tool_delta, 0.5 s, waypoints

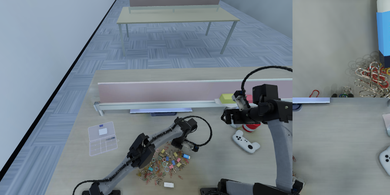R 409 531 349, -1 88 48, 100 0 2, 93. L 192 824 338, 8 100 -1, -53 4 -85, 13. Camera 839, -1 73 68, 100 2 0

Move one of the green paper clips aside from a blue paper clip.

R500500500 L503496473506502501487
